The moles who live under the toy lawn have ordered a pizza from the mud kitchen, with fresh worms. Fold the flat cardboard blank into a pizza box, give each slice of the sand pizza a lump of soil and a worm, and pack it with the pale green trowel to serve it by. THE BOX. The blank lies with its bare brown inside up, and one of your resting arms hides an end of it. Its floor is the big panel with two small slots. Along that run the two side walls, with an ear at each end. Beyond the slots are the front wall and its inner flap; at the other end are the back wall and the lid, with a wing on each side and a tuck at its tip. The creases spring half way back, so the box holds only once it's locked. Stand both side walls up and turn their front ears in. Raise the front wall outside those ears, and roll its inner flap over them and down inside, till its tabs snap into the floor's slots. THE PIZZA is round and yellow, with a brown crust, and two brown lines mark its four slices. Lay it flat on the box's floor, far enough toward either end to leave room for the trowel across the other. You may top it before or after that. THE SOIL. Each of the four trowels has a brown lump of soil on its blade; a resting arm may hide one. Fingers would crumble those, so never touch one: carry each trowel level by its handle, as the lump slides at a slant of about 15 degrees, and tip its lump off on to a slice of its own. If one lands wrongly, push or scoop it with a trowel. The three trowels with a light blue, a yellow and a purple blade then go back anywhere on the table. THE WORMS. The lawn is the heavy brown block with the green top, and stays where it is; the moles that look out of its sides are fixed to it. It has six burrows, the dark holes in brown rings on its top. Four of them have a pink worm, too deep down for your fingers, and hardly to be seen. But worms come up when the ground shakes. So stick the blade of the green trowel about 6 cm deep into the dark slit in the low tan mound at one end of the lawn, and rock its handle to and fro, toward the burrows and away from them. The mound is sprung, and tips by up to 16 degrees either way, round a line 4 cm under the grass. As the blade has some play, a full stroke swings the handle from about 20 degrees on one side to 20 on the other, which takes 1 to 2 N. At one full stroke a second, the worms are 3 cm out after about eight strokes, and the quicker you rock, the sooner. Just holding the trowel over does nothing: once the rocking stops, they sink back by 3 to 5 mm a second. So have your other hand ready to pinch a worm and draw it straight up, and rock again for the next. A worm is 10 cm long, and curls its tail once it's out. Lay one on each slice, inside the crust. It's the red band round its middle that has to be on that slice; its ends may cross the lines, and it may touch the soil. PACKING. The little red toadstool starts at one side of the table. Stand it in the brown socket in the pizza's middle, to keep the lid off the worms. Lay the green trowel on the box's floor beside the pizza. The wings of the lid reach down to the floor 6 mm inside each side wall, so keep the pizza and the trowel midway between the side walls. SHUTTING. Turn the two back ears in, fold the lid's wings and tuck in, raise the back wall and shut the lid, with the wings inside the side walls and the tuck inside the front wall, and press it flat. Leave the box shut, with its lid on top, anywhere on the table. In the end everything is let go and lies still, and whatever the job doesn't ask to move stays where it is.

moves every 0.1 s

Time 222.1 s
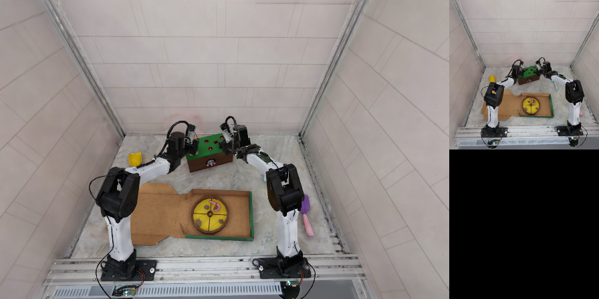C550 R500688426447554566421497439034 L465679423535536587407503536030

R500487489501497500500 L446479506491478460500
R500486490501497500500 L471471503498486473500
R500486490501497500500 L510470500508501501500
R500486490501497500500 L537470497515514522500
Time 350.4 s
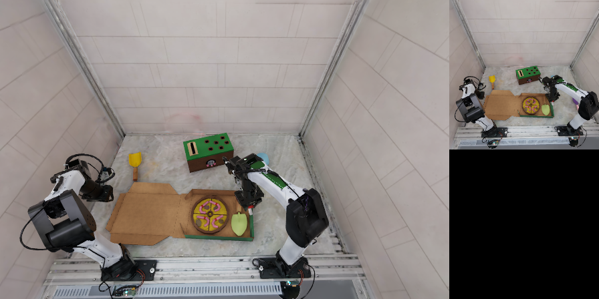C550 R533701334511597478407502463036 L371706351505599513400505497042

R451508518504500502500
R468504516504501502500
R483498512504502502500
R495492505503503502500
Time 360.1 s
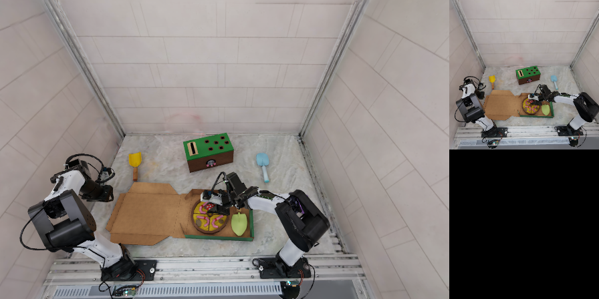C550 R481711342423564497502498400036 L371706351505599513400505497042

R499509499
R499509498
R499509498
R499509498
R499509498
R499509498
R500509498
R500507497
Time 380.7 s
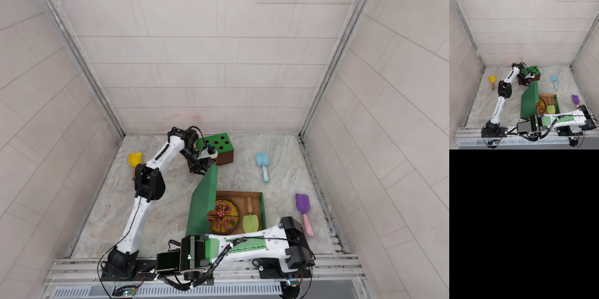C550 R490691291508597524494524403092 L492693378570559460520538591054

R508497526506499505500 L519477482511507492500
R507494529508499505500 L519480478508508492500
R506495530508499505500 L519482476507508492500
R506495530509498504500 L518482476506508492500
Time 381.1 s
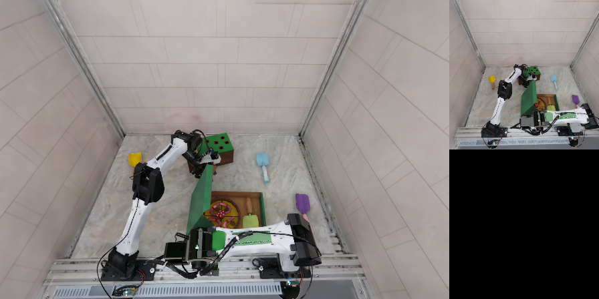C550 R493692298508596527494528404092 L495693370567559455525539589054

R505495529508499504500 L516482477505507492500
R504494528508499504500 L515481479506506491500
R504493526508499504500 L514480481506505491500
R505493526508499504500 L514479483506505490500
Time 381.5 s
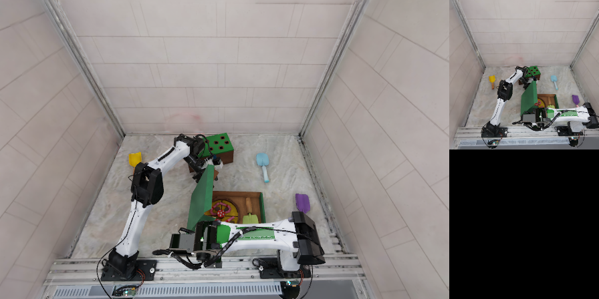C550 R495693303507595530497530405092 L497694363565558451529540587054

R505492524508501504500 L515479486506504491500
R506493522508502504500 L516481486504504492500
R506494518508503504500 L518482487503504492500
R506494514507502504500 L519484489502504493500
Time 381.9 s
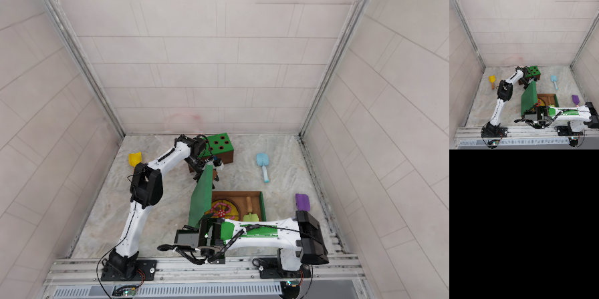C550 R498694306507595532497532405092 L498694362564559451532538587054

R506496501506502505500 L521486504502503493500
R507498488505501505500 L522488520503501493500
R509500478504501505500 L523495533504498492500
R509501471503501505500 L519504536503496493500
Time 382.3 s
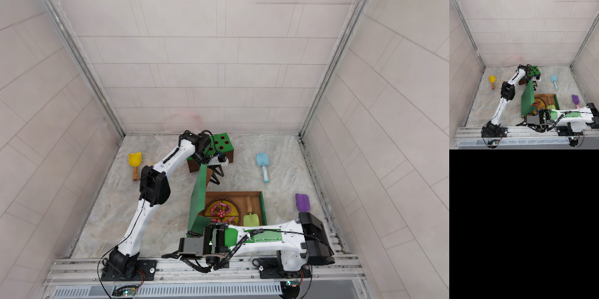C550 R501695302507594534498535406092 L504692368566558453534532588054

R506498481503503505500 L512504523501496495500
R503495492502504505500 L506498509498497496500
R501493500502504505500 L498493494493499499500
R501493502502503504500 L497490494494499498500
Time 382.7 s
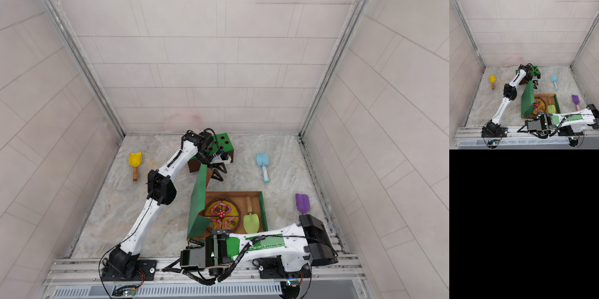C550 R502696298507593535496535406092 L507694373569559457533528590054

R501493502502502504500 L498490494495499498500
R501493502502501504500 L497492494495499498500
R501493502502501504500 L497493494495499499500
R500493502502501504500 L498490496497500498500
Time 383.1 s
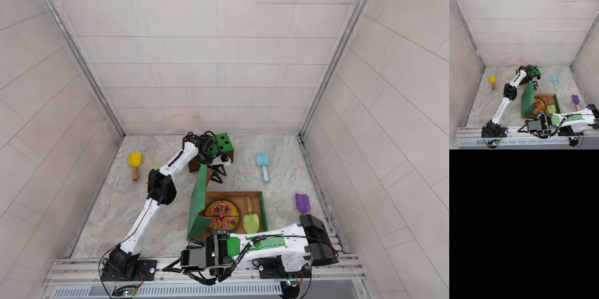C550 R502696298507594535496535406092 L507698371567558453532534588054

R500493502502501504500 L501479501501500495500
R499493502502501504500 L501478501502500495500
R499493502502501504500 L499487497498500497500
R499493502502501503500 L496497493494500500500
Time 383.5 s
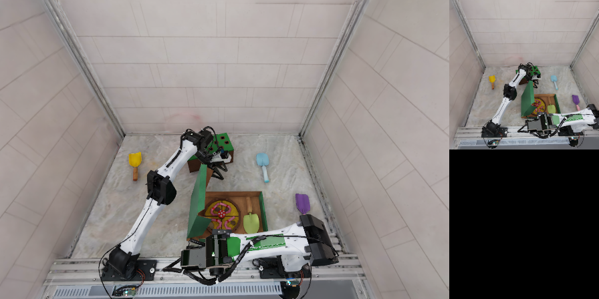C550 R502696298507594535496535406092 L508692373570558458533526591054

R499493502502501504500 L496500492493500500500
R499493502502501504500 L496498492493500500500
R499493502502501504500 L496498492493500500500
R499493502502501504500 L496498492493500500500
R520483500499498509500 L476489490494497498460
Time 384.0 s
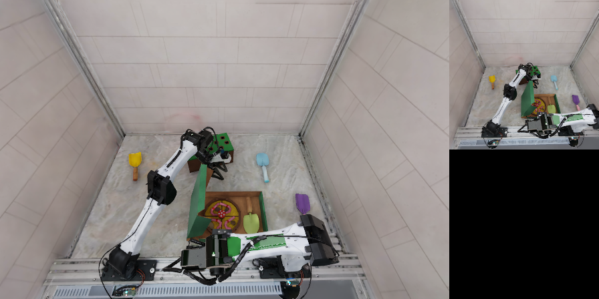C550 R503696299506593535495535407092 L507693373569558456533529590045

R541473497497494514500 L457481488495495496460
R557465496494491517500 L443466493503493491464
R560463494493490517500 L448444515520492482485
R552475509491502513500 L451442516524493480500
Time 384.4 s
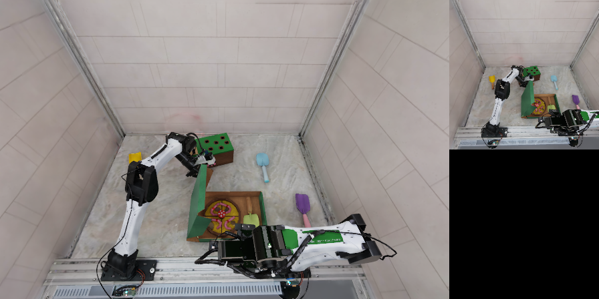C550 R518683299481593531492530405092 L487689367571554455523542588000

R546487525490514509500 L452451510521494481500
R539494539488526507500 L452460504518495483500
R532495541486527508500 L450463502517495484500
R527495538486527510500 L460464490516495486500
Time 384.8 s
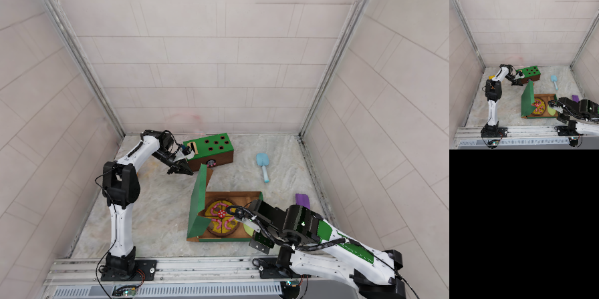C550 R536680314483594529453518414092 L469680368580550467518533593000

R523493535488525513500 L471465478516495488500
R519492529492524513500 L491470460515496490500
R518492526494525512500 L505474453517497491500
R519494525496528510500 L519482462517496493500
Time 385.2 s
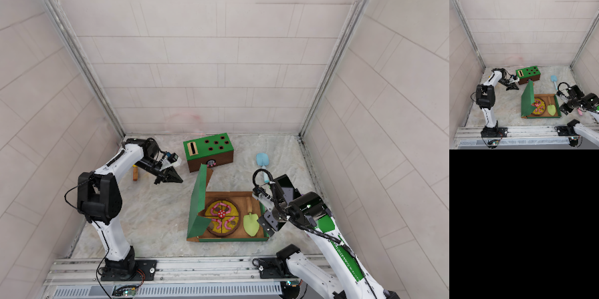C550 R549681323486596526423506437092 L462674352584547472514530594000

R521495526497531509500 L530488476517496495500
R524496527498535508500 L541494493516496496500
R525495529499537507500 L547499504514495498500
R527495532500539507500 L550500510514494499500
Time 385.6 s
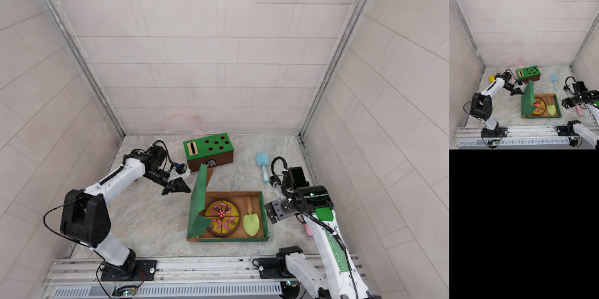C550 R561683328493597524404500471092 L474674342583550474514526596000

R528495533501540506500 L551500512514493501500
R518494526502528505500 L550498513515492501500
R508493518504515504500 L549497514515492502500
R500491512505506503500 L547498515515491503500
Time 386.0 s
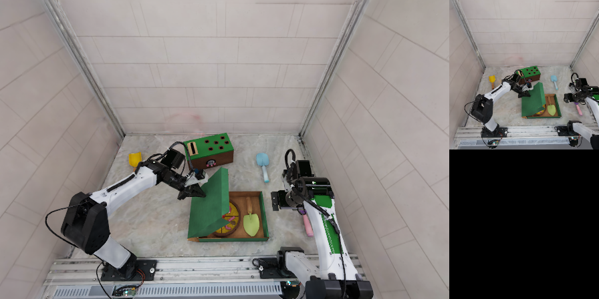C550 R568684332497598521400497499092 L489679339579558477509525596000

R498490510505503502500 L546499517516491505500
R498490509505501502500 L545502518515491506500
R498491509505501501500 L545505521515491507500
R498492509505500501500 L543506523515492508500
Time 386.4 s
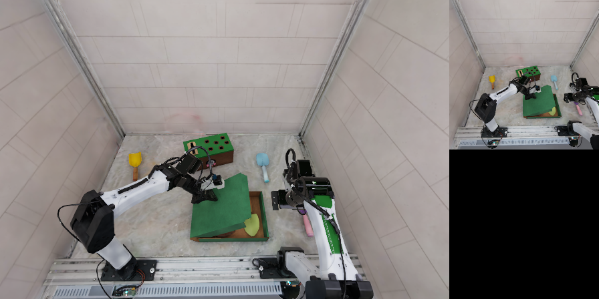C550 R568684333497598522400496501092 L501684338570569482503522597000

R498492508505500501500 L541507523515492508500
R498492508505500501500 L538508522515493508500
R498492508504500501500 L536510520514494508500
R498492508504500501500 L526502519512495504500
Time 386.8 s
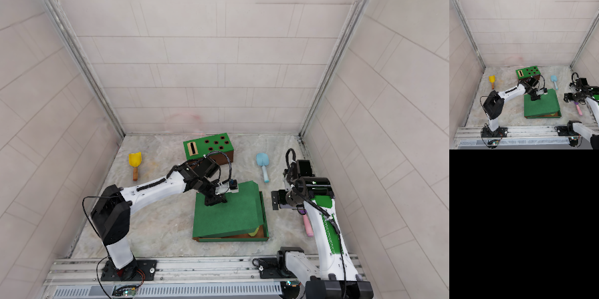C550 R568684333497598522400496501092 L511692339559580488497517598000

R499492508504500501500 L518494519511496500500
R498492508504500501500 L503481517510497497500
R498492508504500501500 L495471517510498495500
R498492508504500501500 L484466515507494495500
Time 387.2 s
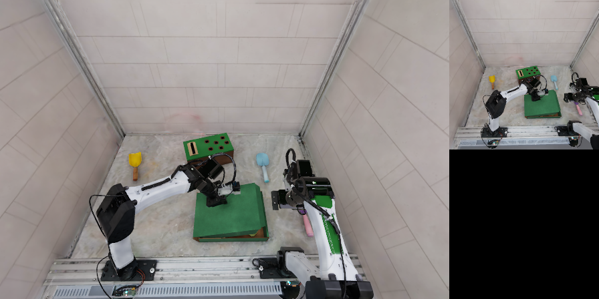C550 R568684333497598522400496501092 L509694339552584488493518598000

R498492508504500501500 L475461514506489494500
R498492508504499501500 L469465511501477493500
R499494507504499501500 L464477507495466493500
R499496506503499501500 L462491505490457494500
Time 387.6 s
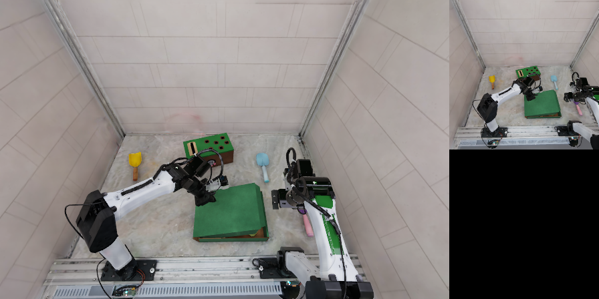C550 R568683333497597523400496502092 L496689339552585494471524593000

R499496506503499501500 L463497508488452494500
R498496506503499501500 L465496511489450494500
R498496506503499501500 L467493514490449493500
R498496505503499501500 L467492515490448493500
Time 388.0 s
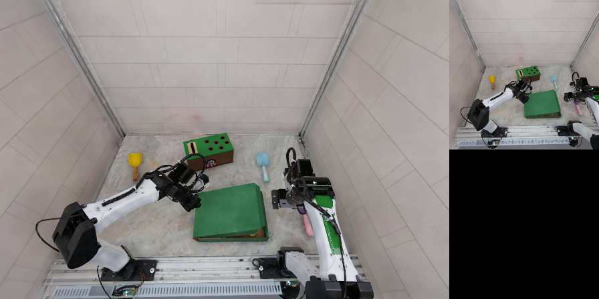C550 R568683334497597523400496502092 L480693337549587501431538562000

R498496505 L465495514490448493500
R498496505 L465498512490449494500
R498496505 L465501509489451495500
R498496505 L473508508493459495500
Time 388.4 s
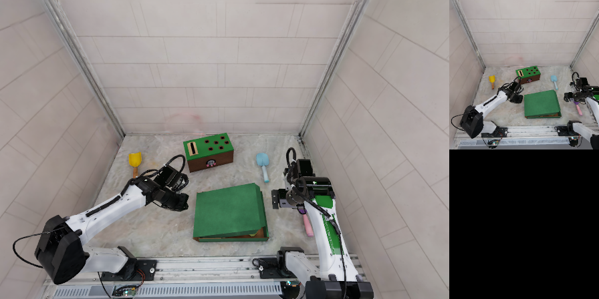C550 R568683334497597524400496502092 L465696337545589508411544514000

R498496505 L480515507496466495500
R499496505 L492524506501478495500
R499497504 L502528509506486494500
R498498503 L510529512511493493500
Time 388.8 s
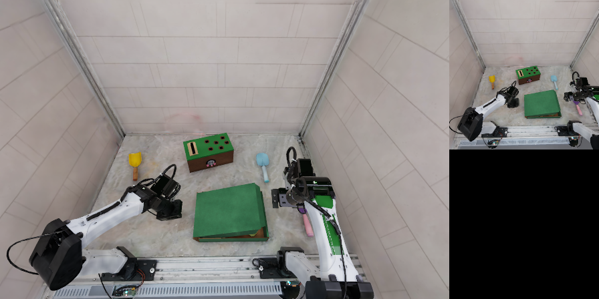C550 R568682335497597525400496501092 L458708331540591505409541488000

R498499501 L514529514514496493500
R498499501 L516516518515498493500
L516503523515498492500
R498499501 L515493526515498492500
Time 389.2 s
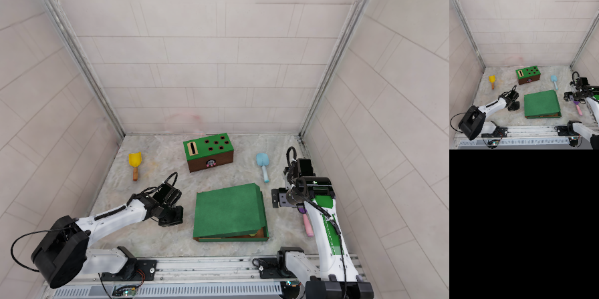C550 R568682335497597525400496501092 L458716330541591507410541487000

L513491524514499493500
L511493520512499494500
L510493518511499495500
L510493518511500495500
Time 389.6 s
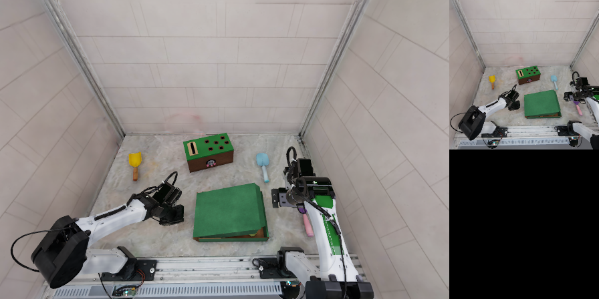C550 R568682335496597525400496501092 L459715331542591509410542487000

L509493518511500495500
L510493518511500495500
L510493518511500495500
L510493517511500495500
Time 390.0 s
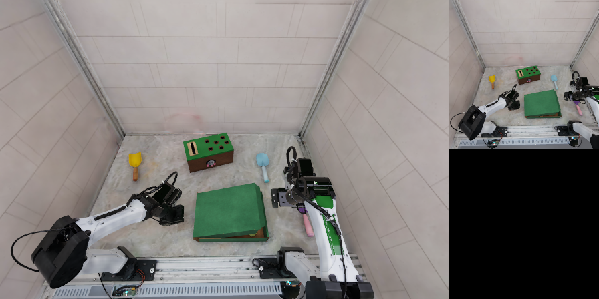C550 R567682335496597526400495501092 L459715331541591509410542487000

L510493518511500495500
L510493518511500495500
L510493518511500495500
L510493518511500495500
L500500500500500500500
L500500500
hold
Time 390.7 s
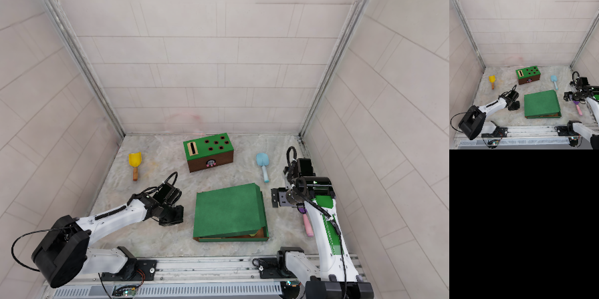C550 R567682335496597526400495501092 L458716330539592507409540486000

L503498505502500498500
L505496507503500498500
L503498504502500499500
L502499502501500499500
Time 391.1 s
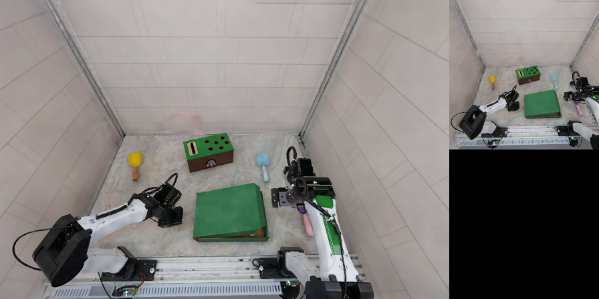C550 R567682335496597526400495501092 L457717328538593505409538485000

L503498504
L505497506503500498500
L506497508504500497500
L506497509504500497500
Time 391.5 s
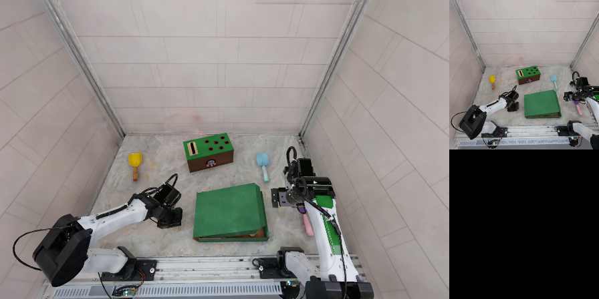C550 R567682335496597526400495501092 L456718327536593503408536484000

L507496509504500497500
L507496509504500497500
L507496510505500496500
L507495510505500496500
L507495510505500496500
L507496510505500496500
L507496510505500496500
L507496510505500496500
L507496511505500496500
L507496511505500496500
L506496509505500497500
L506496508505500497500
L506496508504500497500
L506496509504500497500
L506496508504500497500
L506496509504500497500
L506496509504500497500
L506496509504500497500
L506496509504500497500
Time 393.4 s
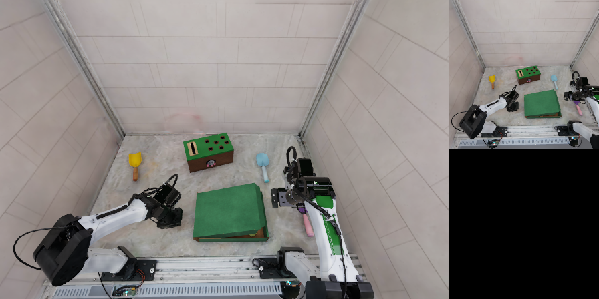C550 R567682335496596526400495501092 L456718327536593503408536484000

L506496509504500497500
L505496508504500497500
L505497506503500498500
L503497504
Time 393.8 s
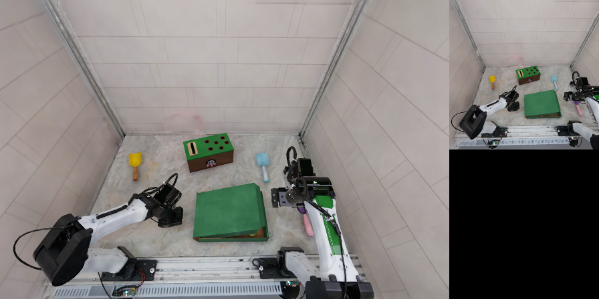C550 R567682335496597526400495501092 L457717329538592505409538485000

L502498503
L502498503
L502498502
L502498502
L501498502
L501498502
L501498502
L501498502
L501498502
L501498502
L508491515509501495500
R500500499 L514485528516501491500
L513486525515501492500
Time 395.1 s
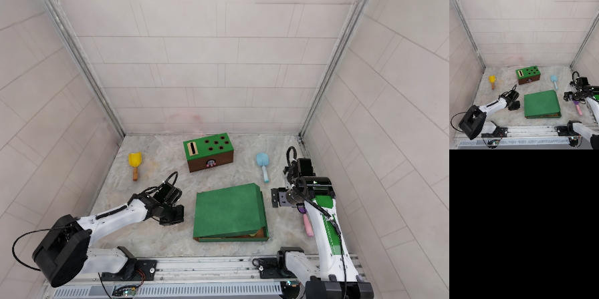C550 R567682335496597526400495501092 L459715332542590511411543488000

L509490517511501494500
L503496508506501498500
L500499504503501500500
L498500502
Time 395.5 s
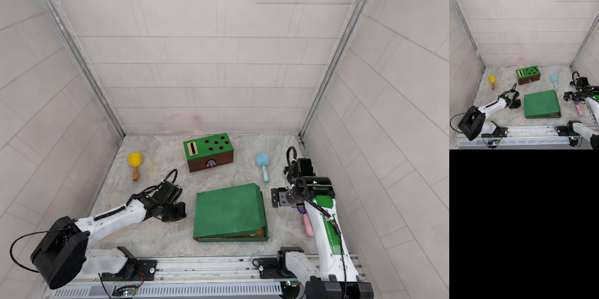C550 R567682335496597526400495501092 L461713335545588516412547491000

L498500501
L498500501
L498500501
L498500501
L498500501
L498500501
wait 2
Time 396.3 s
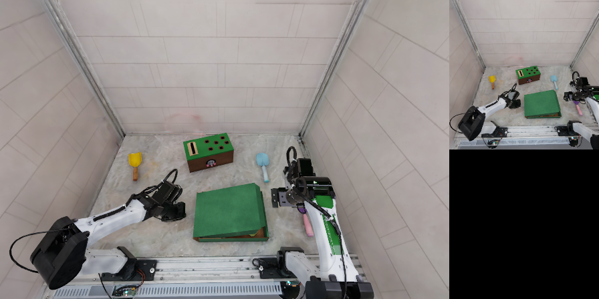C550 R567682335496596526400495501092 L461713335545588516412547492000

hold
hold
R498515500495500499500 L506501500
R495529500491500499500 L513502500
R494540500488500499500 L519503500
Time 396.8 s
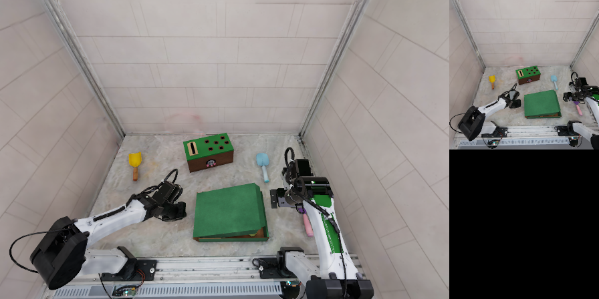C550 R566686335495597522400495500092 L462713335545588517412546493000

R495544500487501499500 L523503500
R495538502490501499500 L524501503
R494533503492501499500 L526498505
R490524503494501499500 L519498505500497499500
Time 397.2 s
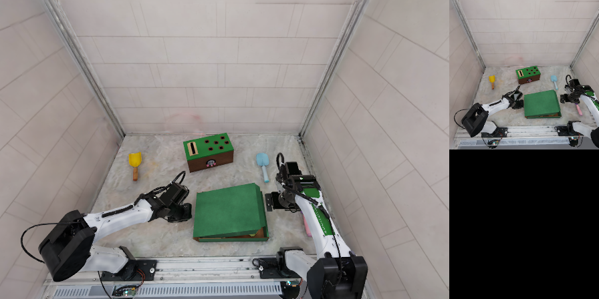C550 R564697334496599510400496499092 L468714335545588516411546494000

R487518502495502499500 L513499504
R485513501497502499500 L507499504
R485512499497503499500 L506499503
R486513497496503499500 L506499502
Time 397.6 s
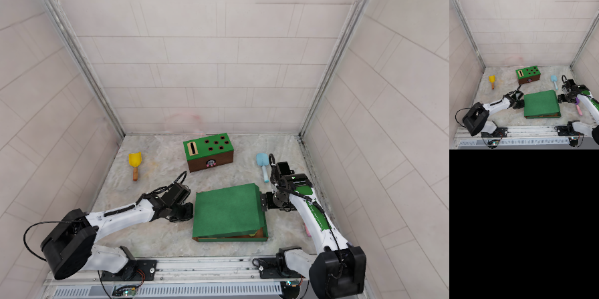C550 R560699335497600509400498498092 L469714335545588517412546492000

R483514497495503500500 L506499502
R486514498495503500500 L506500502
R488512498496503501500 L506499502
R497507498498503501500 L505499502
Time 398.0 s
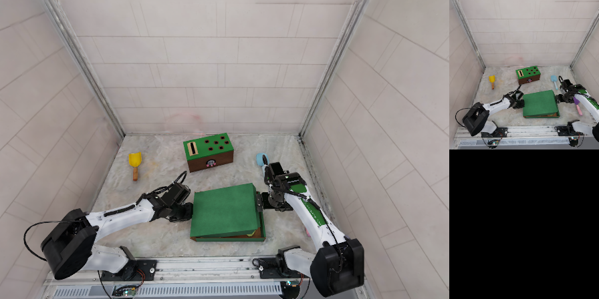C550 R557700335499600507400499499092 L469714336544588517412546492000

R504502498 L504499501
R514495498502502502500 L501499501
R521490498503501502500 L499499501
R518480497506500502500
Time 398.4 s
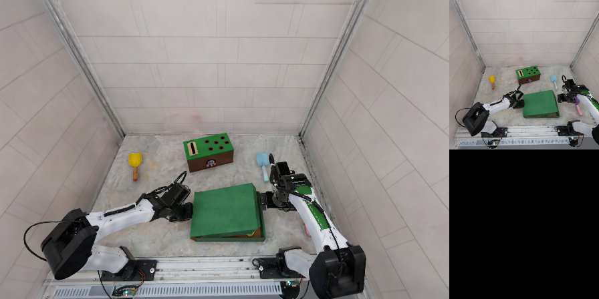C550 R562698335498599511400497503092 L469714336544588518412546492000

R508474496506498503500
R494467496507497504500
R486464496508498506500 L501499499
R475480494502499507500
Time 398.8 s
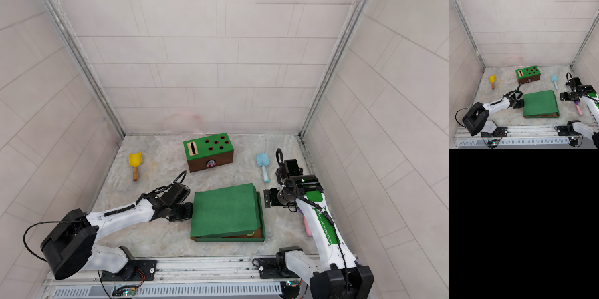C550 R561688336494597522400494500092 L468714336544588518412546492000

R466497493496500508500
R459513494491501509500
R458520496489502509500
R471516498492504507500
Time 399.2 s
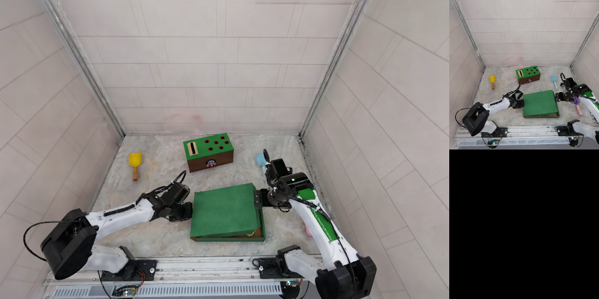C550 R549689335486598516401487497092 L468714336544588518412546492000

R484512500494504505500
R494507500497504503500
R497506500497503502500
R498507499497502501500
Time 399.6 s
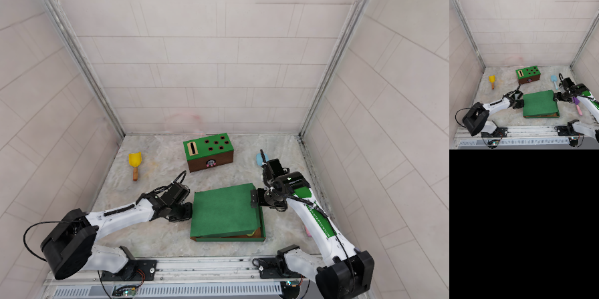C550 R546690335484598515401484500092 L468714336544588517412546491000

R498507499497502500500
R498507499
R499507499
R499506499
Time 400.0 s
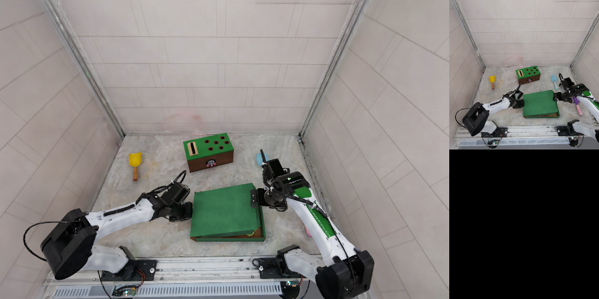C550 R546690335484598514401484501092 L469714336544588517412546492000

R499506499
R499506499
R499506499
R499506499
R499506499
R499505499
R499503499
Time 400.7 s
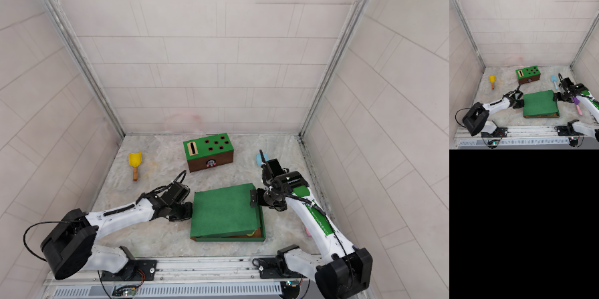C550 R546691334484598513401484502092 L469714336544588517412546492000

R499502499
R499502499
R499502499
R499502499
R500502499
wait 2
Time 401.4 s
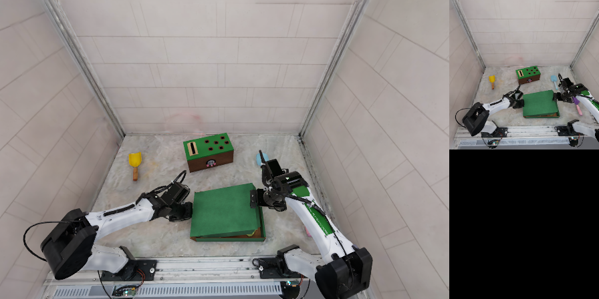C550 R546692334484598513401484502092 L469714336544588517412546492000

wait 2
R495512500496499502500
R489524500492498504500
R485532500489498505500
R483532501490498506500
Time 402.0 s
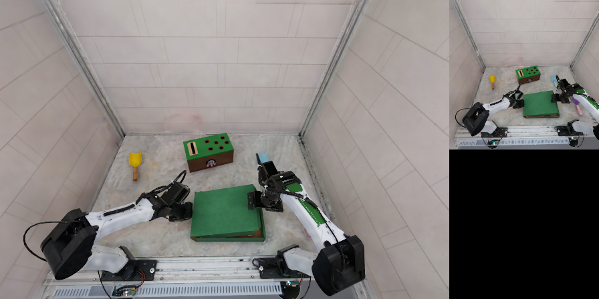C550 R544700333482598503402482503092 L469714336544588517412546492000

R481526503494498506500
R480522503496499505500
R480518503499499504500
R481515503
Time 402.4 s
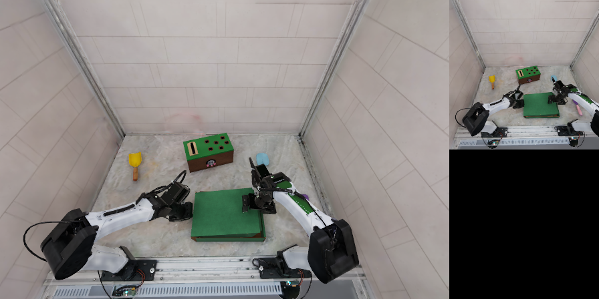C550 R538708333479598497402479501092 L469714336544588517412546492000

R482511503501501501500
R483508503501502499500
R488507503500502495500
R494507503501502491500
